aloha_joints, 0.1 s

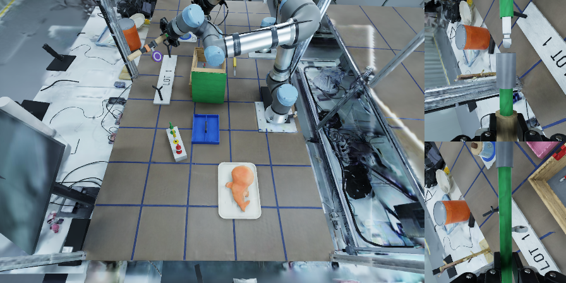R joints 130 -72 65 -93 -132 -195, 537 6 443, 49 -46 -74, -58 46 -67, 13. L joints -80 -98 -92 -42 53 127, 696 190 431, 58 -53 -62, -49 38 -79, 24. Camera 455 1131 1014, -2 -48 -87, -100 -1 3
[-1.405, -1.710, -1.605, -0.734, 0.918, 2.213, 0.28, 2.261, -1.253, 1.136, -1.618, -2.304, -3.401, 0.15]

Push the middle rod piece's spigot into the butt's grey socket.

[-1.405, -1.710, -1.605, -0.734, 0.918, 2.213, 0.00, 2.269, -1.247, 1.140, -1.624, -2.329, -3.394, 0.00]
